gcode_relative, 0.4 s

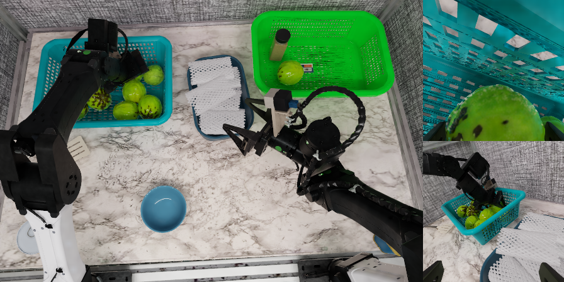R 367 -73 180, 61 79 -12, 73 -61 -30, 92. L 568 220 42, 43 -8 -90, 35 -90 25, 92. Camera 143 5 750, 28 -2 -96, -5 -100 0

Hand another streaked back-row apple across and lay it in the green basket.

T1 G91 G1 X0.7 Y-0.1 Z1.3 A0.1 B-0.3 C-0.1 S92.4
T2 G91 G1 X0.4 Y-0.6 Z0.0 A0.0 B0.0 C0.0 S92.6
